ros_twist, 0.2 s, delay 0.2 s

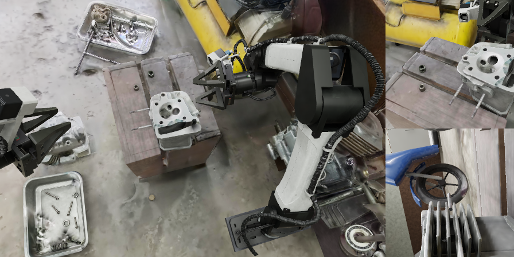R 361 -174 403, 11 97 -20, -12 -19 -97, 89. L 278 132 560, 46 -81 -35, -87 -50 0, 33. Camera 63 11 1022, 30 -21 -93, -26 -96 13

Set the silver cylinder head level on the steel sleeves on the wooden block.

right_twist: {linear: {x: 0.000, y: 0.000, z: 0.000}, angular: {x: 0.00, y: 0.00, z: 0.00}}
right_gripper: {position: 0.088}
left_twist: {linear: {x: 0.001, y: 0.001, z: 0.002}, angular: {x: 0.00, y: 0.00, z: 0.00}}
left_gripper: {position: 0.033}
